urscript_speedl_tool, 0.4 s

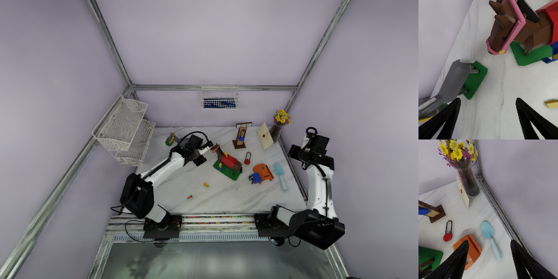R 500 628 423, 30 71 63, 90 0 -43, 66. L -57 721 480, 20 80 57, 53 40 -75, 90. Camera 892, 1 77 63, 100 -1 0

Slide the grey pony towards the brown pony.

speedl(in_tool([0.000, 0.000, 0.000, 0.00, 0.00, 0.00]), a=5) # right
rq_move(75) # right
speedl(in_tool([-0.059, -0.090, 0.044, 0.13, 0.04, 0.48]), a=5) # left
rq_move(11) # left
